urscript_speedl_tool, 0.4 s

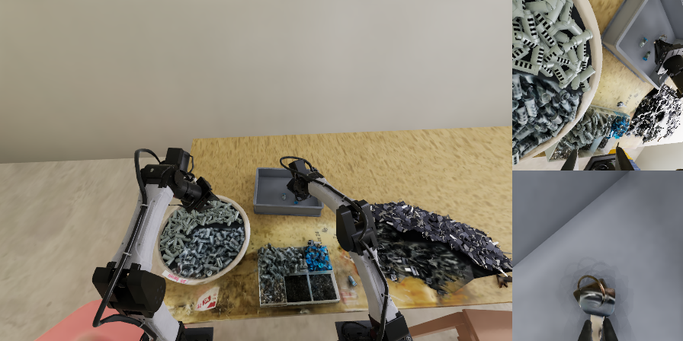R 168 872 643, -1 87 49, 76 33 -56, 7. L -157 630 420, 48 84 25, 67 -53 51, 26. Camera 896, -2 75 66, 100 2 0

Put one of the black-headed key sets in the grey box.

speedl(in_tool([-0.001, -0.002, 0.001, 0.00, 0.00, 0.00]), a=5) # right
rq_move(250) # right
speedl(in_tool([0.000, 0.000, 0.000, 0.00, 0.00, 0.00]), a=5) # left
rq_move(186) # left
